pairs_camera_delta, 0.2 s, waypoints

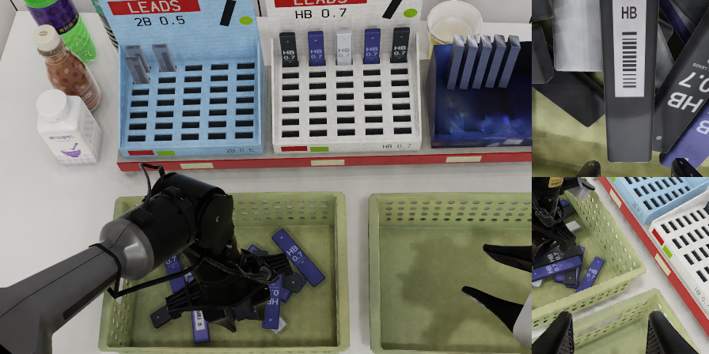R 183 80 579, -59 -22 78, 49 -86 12, 30. L -26 165 854, 22 62 76, 94 -35 2, 29. Camera 879, -10 -45 -89

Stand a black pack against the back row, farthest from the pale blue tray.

R: position x=+0 y=+0 z=+0 rotation rx=+0.0 ry=+0.0 rz=+0.0 grip=-1 | L: position x=-2 y=+1 z=+7 rotation rx=+0.7 ry=-0.1 rz=+0.3 grip=+1
